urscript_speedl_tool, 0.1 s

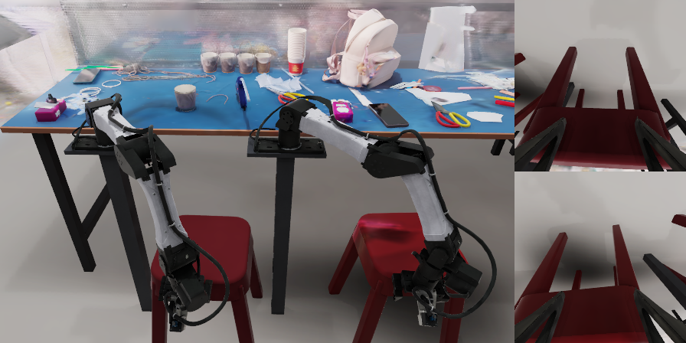R 440 888 675, -2 99 16, -100 -3 9, 92. L -191 885 672, 1 96 27, -100 0 6, 92. Camera 1310, 0 56 83, 100 0 0

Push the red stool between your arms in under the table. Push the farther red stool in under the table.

speedl(in_tool([-0.067, -0.020, -0.006, 0.08, 0.06, -0.03]), a=5) # right
rq_move(0) # right
speedl(in_tool([-0.071, 0.008, 0.017, 0.00, 0.00, 0.00]), a=5) # left
rq_move(0) # left
